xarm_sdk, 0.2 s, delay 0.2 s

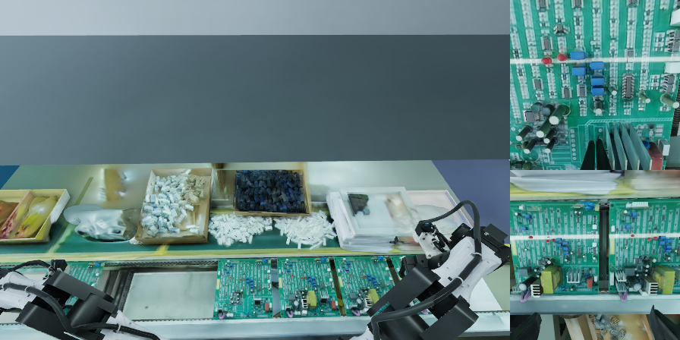R 197 -414 230, 25 1 -97, -1 -100 -1, 90. L 181 610 94, 22 -1 -98, 0 -100 2, 0. Camera -92 49 947, 69 -2 -72, -3 -100 1
right.set_servo_cartesian([196.5, -414.0, 230.0, -179.3, -14.4, -0.7])
right.set_gripper_position(836)
left.set_servo_cartesian([181.1, 610.2, 94.1, 179.1, -12.7, 0.2])
left.set_gripper_position(0)

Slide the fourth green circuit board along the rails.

right.set_servo_cartesian([202.3, -413.9, 243.3, -179.5, -14.3, -0.5])
right.set_gripper_position(850)
left.set_servo_cartesian([185.9, 551.6, 104.8, 178.7, -14.0, 0.6])
